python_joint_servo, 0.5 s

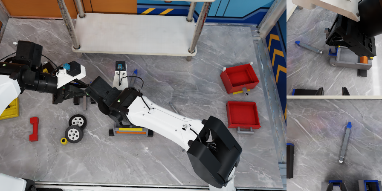R joints 55 111 88 -39 33 46, 342 23 120, 67 0 -75, 1 -100 1, 10. L joints -5 90 69 -48 52 65, 316 139 178, 14 -81 -57, -99 -16 -1, 23. Camera -43 -40 890, 43 -1 -90, 2 -100 2
right.servo_j([0.961, 1.941, 1.532, -0.676, 0.578, 0.808])
right.gripper.move(0.010)
left.servo_j([-0.095, 1.565, 1.200, -0.846, 0.915, 1.130])
left.gripper.move(0.023)

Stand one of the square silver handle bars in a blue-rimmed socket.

right.servo_j([0.965, 1.953, 1.497, -0.637, 0.577, 0.813])
right.gripper.move(0.000)
left.gripper.move(0.024)
